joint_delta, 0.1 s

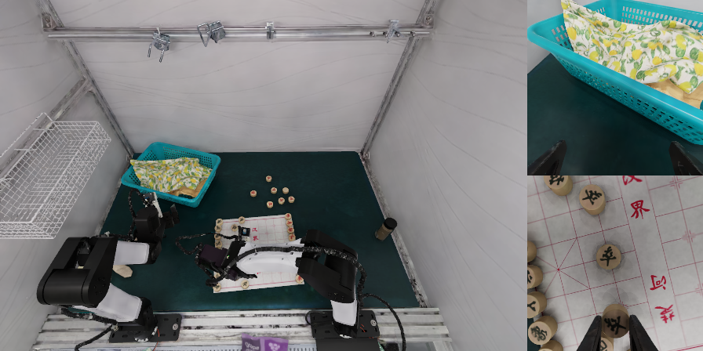R joints 71 107 69 -44 24 80, 181 16 44, 42 -2 -91, -17 -98 -5, 25. L joints -1 89 21 43 -13 -7, 376 330 79, 88 21 -42, 24 -97 1, 93. Camera -127 -52 872, 64 -1 -77, -2 -100 0

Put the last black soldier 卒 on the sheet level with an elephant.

R497528499499499497496
